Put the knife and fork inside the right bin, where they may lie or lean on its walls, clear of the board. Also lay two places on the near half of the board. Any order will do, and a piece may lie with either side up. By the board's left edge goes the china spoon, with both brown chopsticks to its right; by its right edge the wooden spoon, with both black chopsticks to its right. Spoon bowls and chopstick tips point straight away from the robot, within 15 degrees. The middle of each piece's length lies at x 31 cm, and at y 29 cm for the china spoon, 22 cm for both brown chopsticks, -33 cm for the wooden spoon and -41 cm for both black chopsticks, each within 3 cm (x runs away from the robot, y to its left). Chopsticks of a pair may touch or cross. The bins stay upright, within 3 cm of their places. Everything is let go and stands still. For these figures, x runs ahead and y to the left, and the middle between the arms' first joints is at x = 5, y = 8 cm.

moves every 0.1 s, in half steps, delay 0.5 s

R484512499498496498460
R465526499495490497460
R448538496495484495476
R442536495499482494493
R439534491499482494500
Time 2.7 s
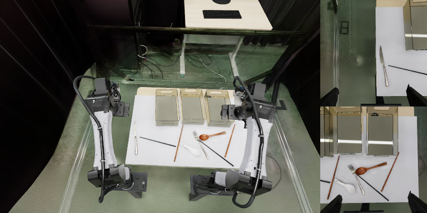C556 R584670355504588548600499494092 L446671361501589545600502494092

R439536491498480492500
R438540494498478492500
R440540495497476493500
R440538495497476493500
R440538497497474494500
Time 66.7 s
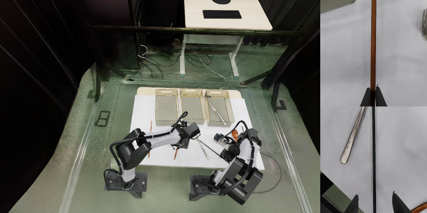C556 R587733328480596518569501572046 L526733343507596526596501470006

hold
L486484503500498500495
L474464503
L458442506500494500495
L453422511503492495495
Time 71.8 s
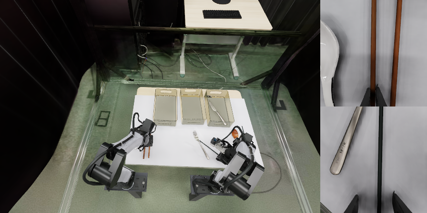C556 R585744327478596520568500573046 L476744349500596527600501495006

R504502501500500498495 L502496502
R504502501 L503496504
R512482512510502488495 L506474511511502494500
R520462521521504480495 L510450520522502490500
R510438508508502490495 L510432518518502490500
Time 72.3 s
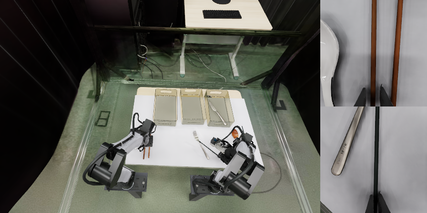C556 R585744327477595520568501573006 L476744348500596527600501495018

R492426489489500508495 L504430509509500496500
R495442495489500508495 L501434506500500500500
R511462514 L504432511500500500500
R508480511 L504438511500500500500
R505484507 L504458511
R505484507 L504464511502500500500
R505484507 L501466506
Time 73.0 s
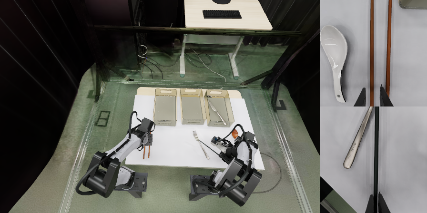C556 R584737326478596519568501573006 L476735349503595532600499494018

R505486507 L502464508500500500500
R503490506 L503466507
R500494502 L504468509502500500500
R500496502 L502470508
L502470508500500500500
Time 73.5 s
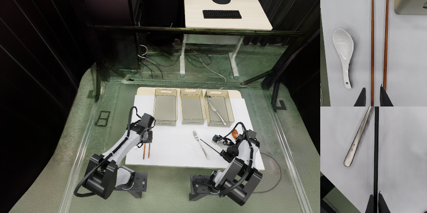C556 R585735327478596519568501573006 L476728349502596529600500494018

L503474507
L504480509
L503488507
L503490507
L502490508
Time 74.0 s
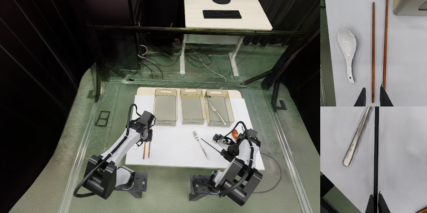C556 R586734328479596520568500573006 L475723348500596526600501494018

L503490507
L501494506
L501498504
hold
hold
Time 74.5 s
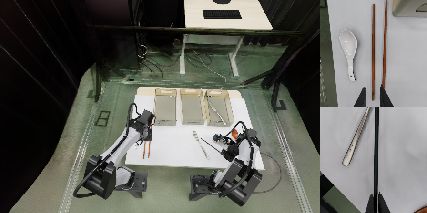C556 R586733328479596520568499574006 L476722348501596527600501494018

hold
hold
R522496496500506500495
R542490494500512500495
R566486491500520500495
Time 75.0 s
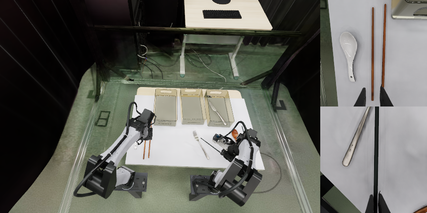C556 R586733328479596520568499573006 L476721349501596527600501494018

R575488487498524502495
R581488484498528502495
R581488486498532502495
R579492489498534502495
R578494491498536502495
R574502506499540504495
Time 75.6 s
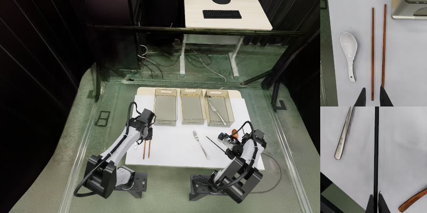C556 R593731327482596523575499566006 L476721349501596527600501494018

R575506520499542504495
R576512532499546504495
R576512536499550504495
R575514538499550504495
R575516540497550505495
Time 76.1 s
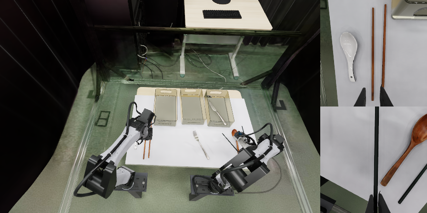C556 R611727326488596527590499544006 L476721349501596527600501494018

R573522541497546505495
R572528543497542505495
R558542536499534504495
R546550526499526504495
R525544513497518505495
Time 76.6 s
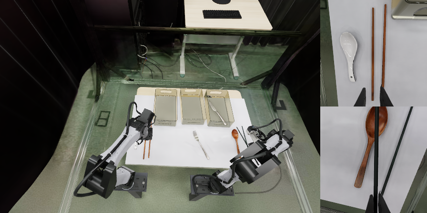C556 R627727334496595530598498517006 L476721349501596527600501494018

R514544508497510505495
R509542504
R504546501
R497548496
R493550493495500507495
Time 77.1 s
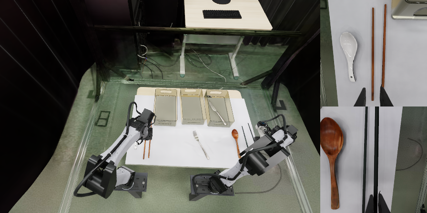C556 R638732341501595530600499498006 L476721349501596527600501494018

R486546489495500507495
R484548489495500507495
R484546489495500507495
R486548489495500507495
R484550489494500509495
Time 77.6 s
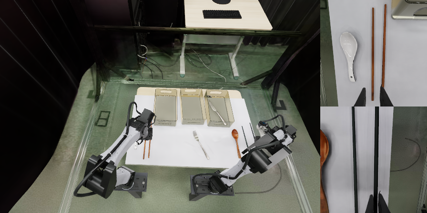C556 R641735343504595531600497495006 L476721349501596527600501494018

R483546487494500509495
R484540489496500509495
R486536489495500507495
R484534489495500507495
R484534489495500507495
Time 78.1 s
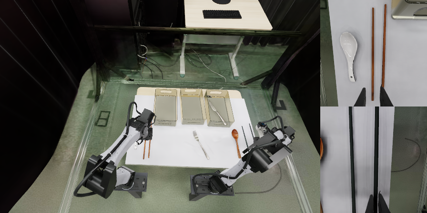C556 R642738343505595531600497495006 L476721349501596527600501494018

R484534489495500507495
R486528491495500507495
R493516493
R500506498
hold
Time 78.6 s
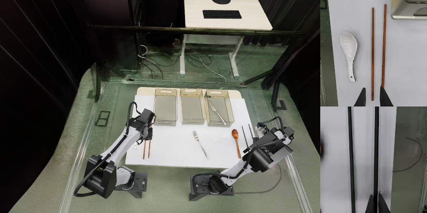C556 R641740343504595531600497495006 L476721349501596527600501494018

hold
R500502498500500500514
R500500498500500500511
R500500498500500500508
hold
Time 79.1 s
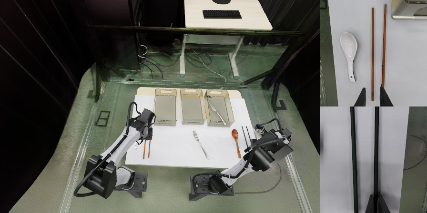C556 R639744342501596529600500495006 L476721349501596527600501494018

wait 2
R507472503505500493500
R514446508509502484500
R508426509509502484500
R502410508508500486500
R474424505504498491500
R459438510504496491500
R441450511502494491530
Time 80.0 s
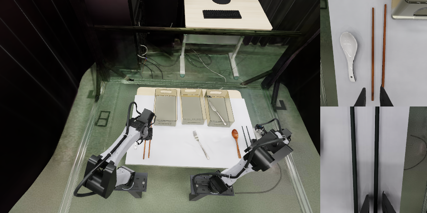C556 R639743342501596529600500495016 L476721349501596527600501494018

R423466503499492496530
R418478500498492498515
R420480497498492498500
R422480497498492498500
R422482497497492496500
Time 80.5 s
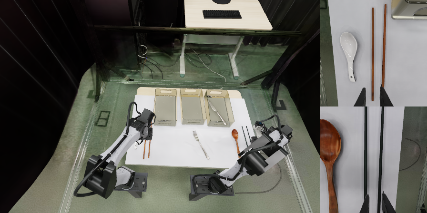C556 R635734342505595531600495497024 L476721349501596527600501494018

R422484497495490497500
R420484495496490499500
R422484495496492499500
R422486495498492498500
R424486496498492498500
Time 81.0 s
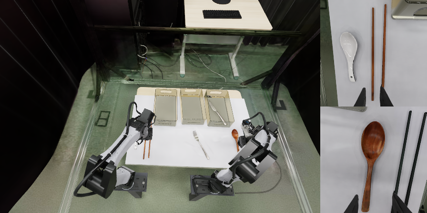C556 R618732342502596528600496507046 L476721349501596527600501494018

R424488494498492498500
R424488494498494498500
R424488494498494500500
R424490494498496500500
R424490494498496500500
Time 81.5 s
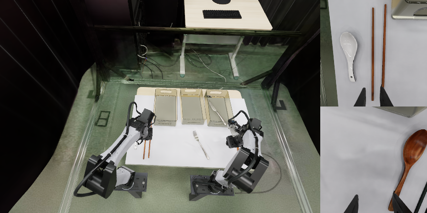C556 R600731342499597524598497518046 L476721349501596527600501494018

R423492492496496501500
R426494494498498500500
R426500494498500500500
R427506494500502500500
R456502496
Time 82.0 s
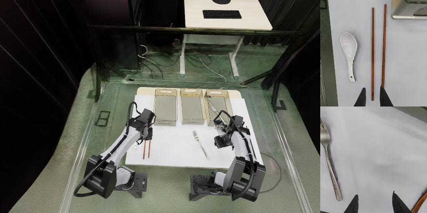C556 R583731342496598521596498529046 L476721349501596527600501494018

R472512501504508499500
R476520505504508499500
R480518500
R489522498
R498524500
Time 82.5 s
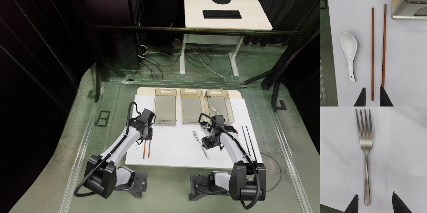C556 R566733341493598516593501537046 L476721349501596527600501494018

R500526500
R500522500
R500518500
R500516500
R500514500
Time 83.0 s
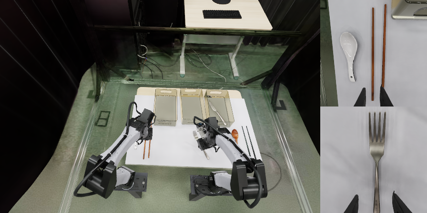C556 R561737341493598518594501535046 L476721349501596527600501494018

R500514502
R500512502
R500506502
hold
hold
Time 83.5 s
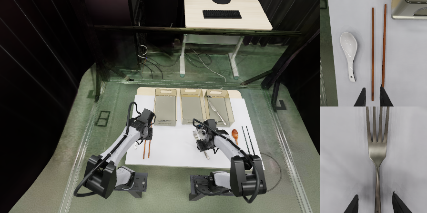C556 R561742341493598517594501534046 L476721349501596527600501494018

R501498504
R500498502
hold
hold
R498496502
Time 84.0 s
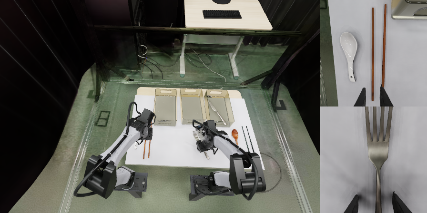C556 R561745341493598517594501534046 L476721349501596527600501494018

R498496502
R500496502
R500496502
hold
R500496502502500500460
R500498502502500500460
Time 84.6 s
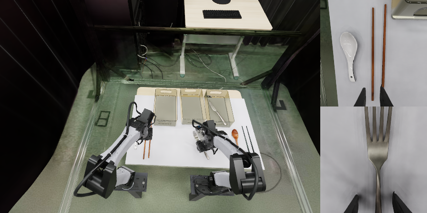C556 R561745341494598517594500534046 L476721349501596527600501494018

R500498502500500500476
R500500500500500500492
R500500500500500500492
R500500500500500500492
R498478513513500502492
R498456523525500503492
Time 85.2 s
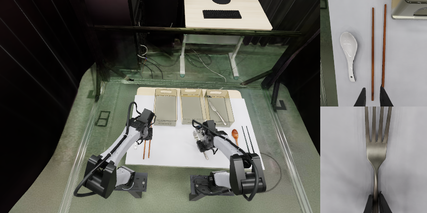C556 R561744341494598518594500534009 L476721349501596527600501494018

R500438508508500500492
R502436487485498499492
R499452496485500499492
R498468521
R499486515
R500492508
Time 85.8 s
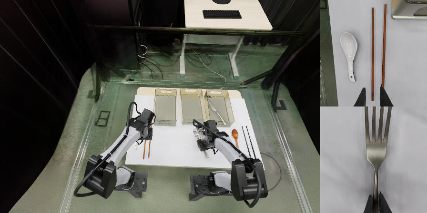C556 R561740342493597524594498534009 L476721349501596527600501494018

R500492508
R500492508
R500494508
R499496506
hold
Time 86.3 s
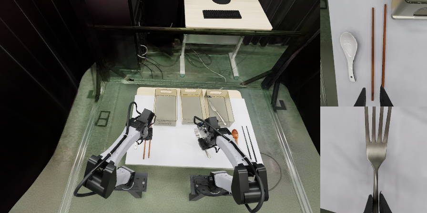C556 R561734340494598519594500534009 L476721349501596527600501494018

hold
hold
hold
R505486513
R508470529500502500492
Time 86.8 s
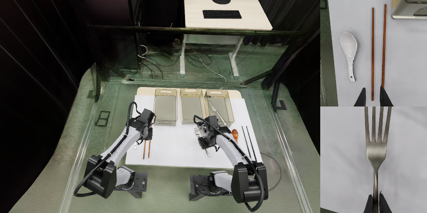C556 R561733341494598518594500534009 L476721349501596527600501494018

R511454547502504500492
R517446556502508500492
R520446559502508500492
R522450561502510500492
R527458564502510500492
R531462565502510500492
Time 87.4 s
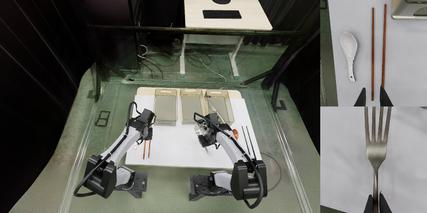C556 R562730344494598517594500533009 L476721349501596527600501494018

R536472568500512500492
R538478570500512500492
R540486570500512500492
R540492570500512500492
R542498569500512500492
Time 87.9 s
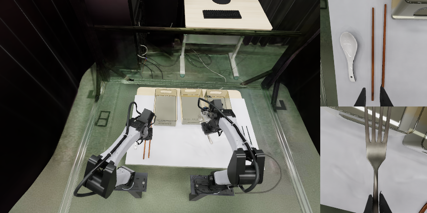C556 R566719357495598518597500526009 L476721349501596527600501494018

R544502569500512500492
R546504569498514500492
R546504569498514500492
R546504569500516500492
R546504569500516500492
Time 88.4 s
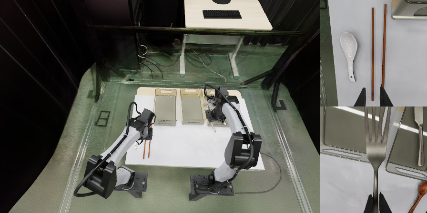C556 R573714373497598519599500517009 L476721349501596527600501494018

R548508568500516500492
R550512568500516498492
R550524558498514498492
R551530551498512498492
R547548530498512500492
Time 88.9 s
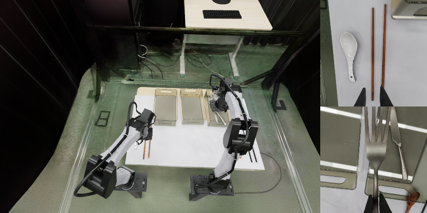C556 R582714388498598519600500508009 L476721349501596527600501494018

R541560512498512500492
R531572502500510500492
R518586488494508501492
R508580480490506502492
R507568482492504502492
